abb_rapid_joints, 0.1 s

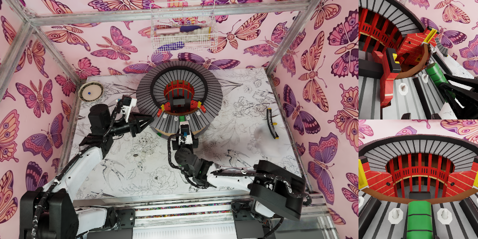R joints 61 99 44 43 58 10, 326 -19 186, 99 3 -14, 3 -100 0, 21. L joints -8 86 49 9 59 -8, 352 111 230, 35 -91 -22, -74 -41 53, 16. Camera 25 7 869, 44 -2 -90, -6 -100 -1
T_ROB_R: MoveAbsJ [60.7,99.0,43.5,43.4,57.6,9.9], vmax, fine, tool0;
T_ROB_R: g_MoveTo 21.4;
T_ROB_L: MoveAbsJ [-7.8,85.6,49.5,8.8,58.5,-8.4], vmax, fine, tool0;
T_ROB_L: g_MoveTo 16.3;

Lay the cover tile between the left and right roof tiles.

T_ROB_R: MoveAbsJ [60.6,98.9,43.6,42.6,57.5,10.5], vmax, fine, tool0;
T_ROB_R: g_MoveTo 36.8;
T_ROB_L: g_MoveTo 15.7;
